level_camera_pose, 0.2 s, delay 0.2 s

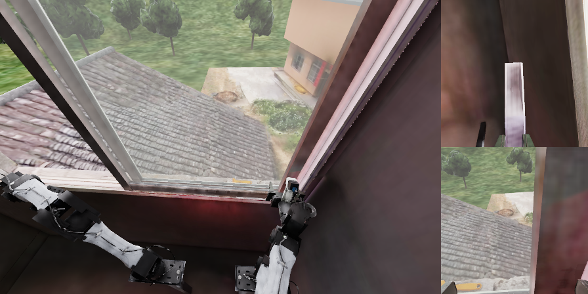R 260 615 377, 11 10 99, 99 2 -12, 92. L -737 715 346, -29 93 22, 21 -16 96, 14. Camera 841, 0 71 70, 100 0 0
R565654344511510599599502488092 L316679337471593522521484596014

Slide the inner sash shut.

R573650344496511599600501504092 L316679337470593522521484596000
